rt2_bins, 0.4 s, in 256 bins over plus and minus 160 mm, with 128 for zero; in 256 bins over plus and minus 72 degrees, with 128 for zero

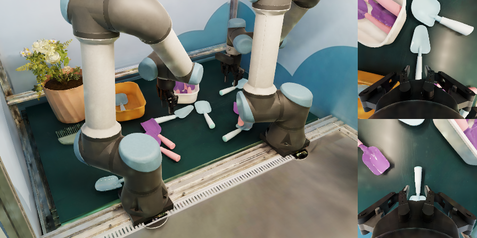R 419 -350 63, 0 -1 -100, 98 21 -1, 46. L 367 29 67, 0 -2 -100, -100 -10 0, 46. Camera -633 538 830, 70 -40 -59, -49 -87 0

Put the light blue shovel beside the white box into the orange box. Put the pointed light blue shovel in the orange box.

0 128 128 128 128 128 128 116 128 128 128 128 128 129 118
